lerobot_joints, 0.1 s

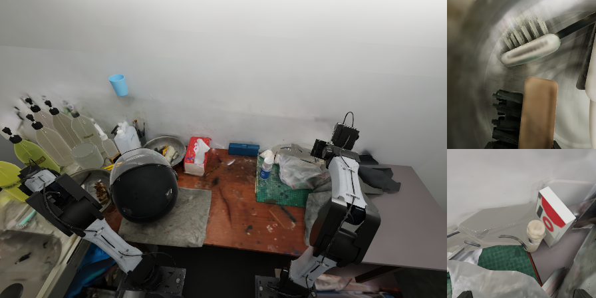R joints -19 97 86 -28 1 0, 463 -396 246, 73 -27 -63, -34 -94 1, 72. L joints 63 120 94 -50 0 17, 209 638 64, 10 21 -97, 72 -69 -7, 39. Camera -119 0 837, 68 3 -73, 8 -100 3
{"right_j1.pos": -19.0, "right_j2.pos": 96.9, "right_j3.pos": 85.5, "right_j4.pos": -27.6, "right_j5.pos": 0.8, "right_j6.pos": -0.1, "right_grip.pos": 78, "left_j1.pos": 63.1, "left_j2.pos": 120.3, "left_j3.pos": 94.5, "left_j4.pos": -50.5, "left_j5.pos": -0.1, "left_j6.pos": 16.9, "left_grip.pos": 42}

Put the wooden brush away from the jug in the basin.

{"right_j1.pos": -19.0, "right_j2.pos": 96.9, "right_j3.pos": 85.5, "right_j4.pos": -27.6, "right_j5.pos": 0.8, "right_j6.pos": -0.1, "right_grip.pos": 79, "left_j1.pos": 64.0, "left_j2.pos": 119.8, "left_j3.pos": 93.6, "left_j4.pos": -48.6, "left_j5.pos": -0.8, "left_j6.pos": 16.6, "left_grip.pos": 0}
